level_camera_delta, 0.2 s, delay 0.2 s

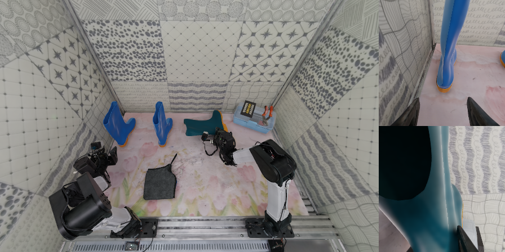R 185 721 548, -10 29 95, 19 -93 31, 38. L -431 673 380, -10 27 96, 99 -1 10, 61. Camera 801, 1 77 63, 100 -1 0

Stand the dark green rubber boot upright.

R496463508515500507462 L500500500500500500501
